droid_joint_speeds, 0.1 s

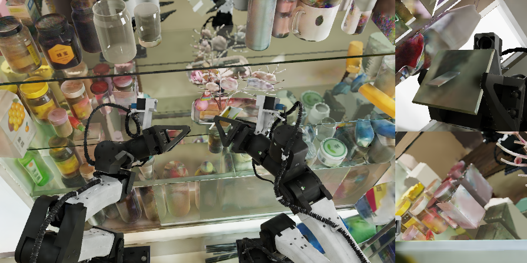R joints 24 26 39 -15 -12 40, 211 -98 437, 81 59 -3, 42 -62 -66, 71. L joints -21 64 21 76 55 -84, 201 6 425, 16 -94 32, -59 17 79, 24. Camera -311 6 1058, 62 -4 -78, -7 -100 -1

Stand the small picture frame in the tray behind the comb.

[0.34, 0.13, 0.18, -0.34, 0.78, -0.36, 0.36, 0.00, 0.00, 0.00, 0.00, 0.00, 0.00, 0.71]
